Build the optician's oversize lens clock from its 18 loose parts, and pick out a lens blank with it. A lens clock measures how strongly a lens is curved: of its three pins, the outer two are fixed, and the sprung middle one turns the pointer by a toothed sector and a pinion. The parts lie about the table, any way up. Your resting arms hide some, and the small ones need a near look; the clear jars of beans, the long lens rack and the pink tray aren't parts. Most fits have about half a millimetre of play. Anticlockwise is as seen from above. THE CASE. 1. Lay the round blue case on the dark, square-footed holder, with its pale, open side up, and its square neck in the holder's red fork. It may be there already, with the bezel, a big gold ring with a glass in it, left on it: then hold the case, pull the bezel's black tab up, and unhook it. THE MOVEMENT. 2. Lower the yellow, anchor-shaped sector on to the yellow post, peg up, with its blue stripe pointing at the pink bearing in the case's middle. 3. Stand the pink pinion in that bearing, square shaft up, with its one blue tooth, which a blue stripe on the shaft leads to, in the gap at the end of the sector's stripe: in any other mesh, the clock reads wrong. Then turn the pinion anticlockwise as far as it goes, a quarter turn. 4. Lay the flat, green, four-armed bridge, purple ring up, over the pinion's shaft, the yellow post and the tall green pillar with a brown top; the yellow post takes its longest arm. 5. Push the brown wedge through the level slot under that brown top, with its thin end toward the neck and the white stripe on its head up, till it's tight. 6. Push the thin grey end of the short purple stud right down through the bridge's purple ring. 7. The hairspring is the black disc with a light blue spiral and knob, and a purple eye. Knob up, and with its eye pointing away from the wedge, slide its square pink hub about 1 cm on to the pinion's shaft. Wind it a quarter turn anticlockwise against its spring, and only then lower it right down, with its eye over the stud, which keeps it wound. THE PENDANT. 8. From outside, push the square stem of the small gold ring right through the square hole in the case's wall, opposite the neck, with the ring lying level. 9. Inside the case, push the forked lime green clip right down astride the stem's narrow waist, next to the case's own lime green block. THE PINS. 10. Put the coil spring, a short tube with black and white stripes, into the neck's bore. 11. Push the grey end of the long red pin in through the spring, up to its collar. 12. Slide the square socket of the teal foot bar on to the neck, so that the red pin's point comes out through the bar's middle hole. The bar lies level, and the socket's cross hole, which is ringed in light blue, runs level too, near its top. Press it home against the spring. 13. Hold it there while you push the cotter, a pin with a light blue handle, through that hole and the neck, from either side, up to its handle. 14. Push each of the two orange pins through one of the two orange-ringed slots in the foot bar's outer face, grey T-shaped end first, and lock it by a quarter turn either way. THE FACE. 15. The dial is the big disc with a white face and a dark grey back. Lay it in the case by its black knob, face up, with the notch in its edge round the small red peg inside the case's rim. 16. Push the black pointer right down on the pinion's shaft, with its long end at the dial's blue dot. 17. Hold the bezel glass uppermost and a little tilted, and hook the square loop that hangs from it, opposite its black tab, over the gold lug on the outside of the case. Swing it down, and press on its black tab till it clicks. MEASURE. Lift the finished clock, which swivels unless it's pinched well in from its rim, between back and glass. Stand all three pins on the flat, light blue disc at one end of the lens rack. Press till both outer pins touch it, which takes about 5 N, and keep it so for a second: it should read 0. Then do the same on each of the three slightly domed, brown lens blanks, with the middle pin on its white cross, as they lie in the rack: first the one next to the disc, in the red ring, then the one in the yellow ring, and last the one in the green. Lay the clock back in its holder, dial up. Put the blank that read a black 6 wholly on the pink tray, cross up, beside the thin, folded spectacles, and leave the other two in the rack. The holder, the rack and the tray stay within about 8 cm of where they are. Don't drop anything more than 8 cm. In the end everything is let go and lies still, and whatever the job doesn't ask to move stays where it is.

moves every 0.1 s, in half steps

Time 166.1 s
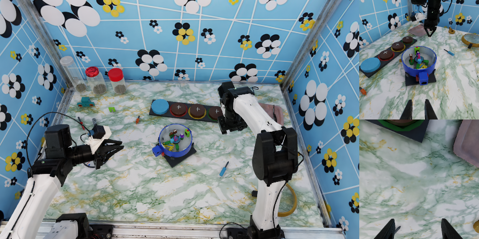C557 R555702368519598507597480514056 L449669335584534543546499411015

R618494497541614481506
R618492493543612479500
R617492487544612477506
R617490483546612476500
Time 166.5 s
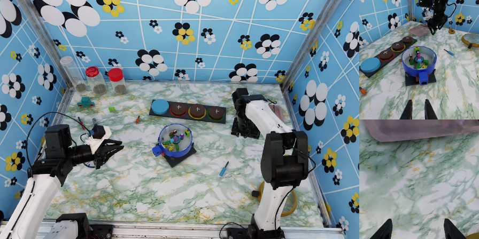C557 R571706364529595505588475460063 L449669335584534543546499411015

R617490477548610474506
R614490471548610472500
R612488465550610470507
R609488462552608468505
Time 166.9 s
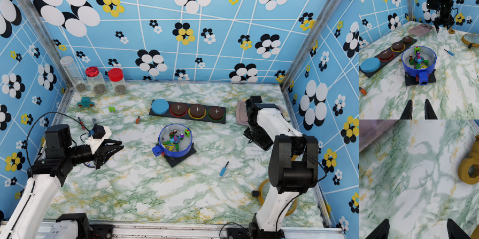C557 R584709357538593501558477422070 L449669335584534543546499411015

R607488456553606464500
R607486452553606462500
R599488454549594462500
R593492459547584464500
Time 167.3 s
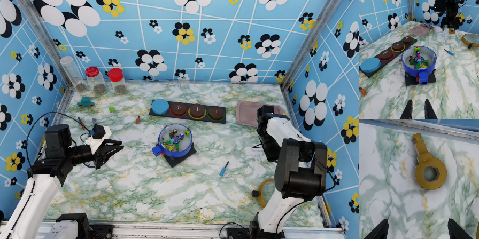C557 R599712346548588495505492400072 L449669335584534543546499411015

R576498476536558469500
R564500491526538474500
R547490506518520477500
R535486507513512481500
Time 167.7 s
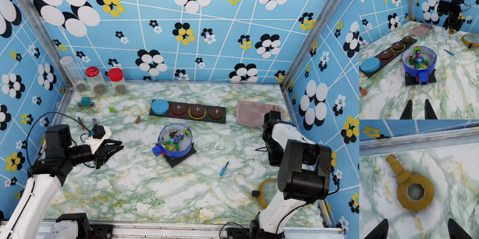C557 R605715344551586495486503401072 L449669335584534543546499411015

R526484504507506481500
R526484500503506484500
R524484498503504484500
R524482498501504484500
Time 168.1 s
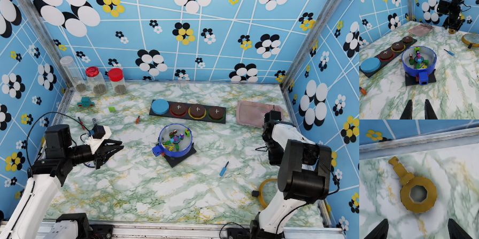C557 R605715344552585496485505401072 L449669335584534543546499411015

R522484498501504486500
R516486497501504488500
R510490499501502492500
R506492502
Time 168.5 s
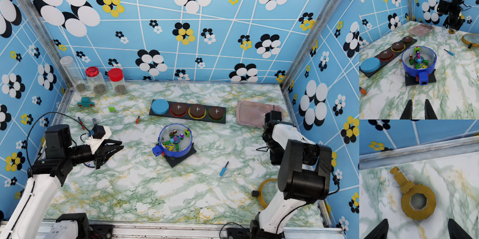C557 R608713344558582495483506402072 L449669335584534543546499411015

R502496502
hold
hold
hold
R508510499
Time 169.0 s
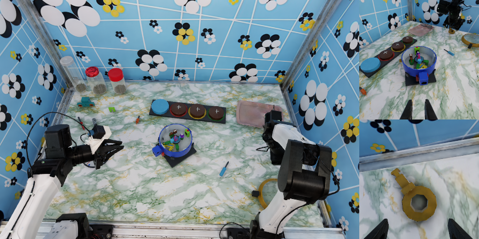C557 R608713344558581496483507402072 L449669335584534543546499411015

R514520499500498504500
R516524497
R514528499498496504500
R508528503498496504500
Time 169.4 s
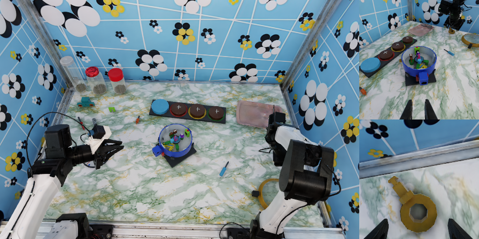C557 R611714343559581496482508402072 L449669335584534543546499411015

R506530504496494506500
R502530504494496506500
R502536500494496506500
R500540500492496507500
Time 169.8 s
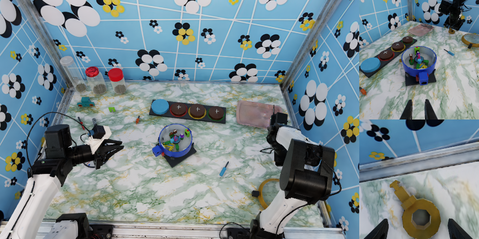C557 R613715344559580497482509402072 L449669335584534543546499411015

R502540498492494507500
R500536498492494507500
R498530498494496506500
R494526500495496508500
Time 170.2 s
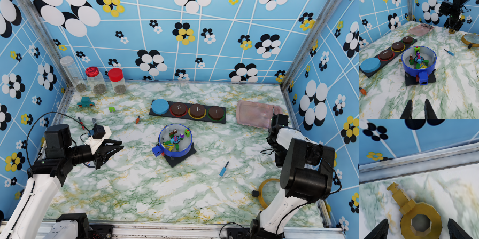C557 R615717344560580497482509402072 L449669335584534543546499411015

R492526499495496508500
R492526499493496509500
R492526499493496509500
R492522499494496506500
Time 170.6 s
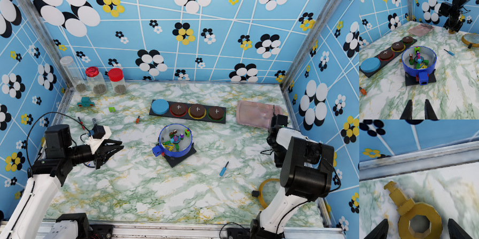C557 R614719344558581496483507402072 L449669335584534543546499411015

R494512500498498504500
R496504502
hold
hold
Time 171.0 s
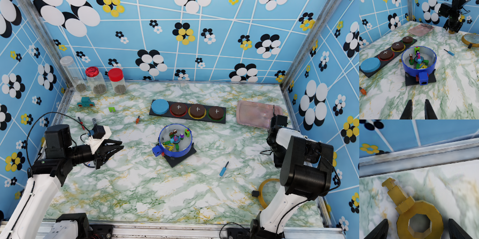C557 R614720344557582496484507402072 L449669335584534543546499411015

R500500498498500500460
R500500498498500500460
R500500498498500500460
R500500498500500500460
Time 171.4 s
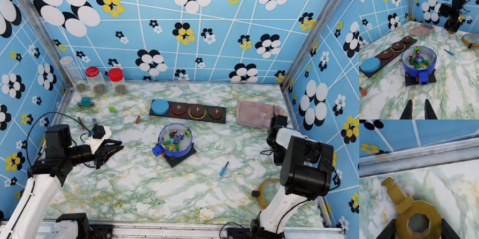C557 R614720344557582496484507402052 L449669335584534543546499411015

R500500498500500500460
R500500498500500500460
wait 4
R500478500
R500456500
R491434519496486504490
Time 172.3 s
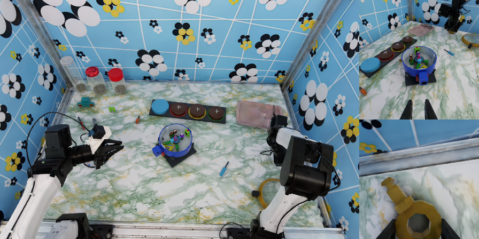C557 R613719343556583494484504401052 L449669335584534543546499411015

R483410541499472508490
R464408575495444514490
R444420586488422521490
R423440590480406524490
